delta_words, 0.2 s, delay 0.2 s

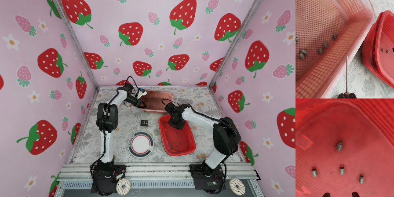R 199 806 392, 8 99 11, 85 -1 -52, 22. L -22 760 543, 80 59 -6, 41 -63 -66, 4. Camera 878, 0 77 63, 100 0 0

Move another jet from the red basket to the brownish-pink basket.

R right 4 down 35 away 10 tipaway 1 cw 3 tipleft 1 open 1 L up 1 tipaway 0 close 4
